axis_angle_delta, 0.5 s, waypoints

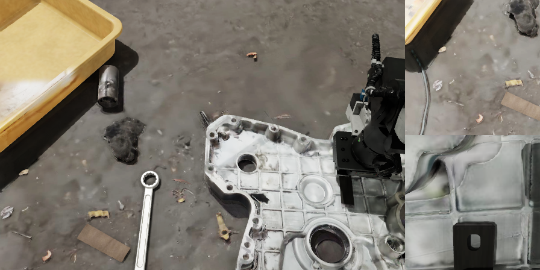R 388 -276 50, 7 0 -100, -6 -100 0, 40. L 274 271 312, 48 -1 -87, -2 -100 0, 94. Camera 98 -18 699, 48 2 -88, 3 -100 0

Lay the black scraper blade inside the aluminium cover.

right position: -4.8 0.0 11.9; rotation: -0.09 -1.00 -0.01 9.6; gripper: 4.0
left position: 0.0 0.0 0.0
